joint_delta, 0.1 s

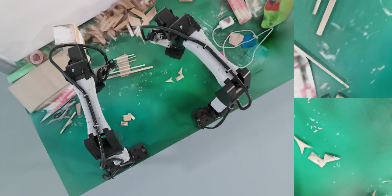R joints 13 98 97 -89 1 -28, 294 -164 191, -1 0 -100, 66 -75 0, 40. L joints -8 106 99 -85 2 70, 335 179 157, -2 -1 -100, -98 -20 3, 39. Camera 87 71 1225, 9 -5 -99, -48 -88 0

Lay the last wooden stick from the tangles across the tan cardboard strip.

R500500500500500500501 L526450479480490481501
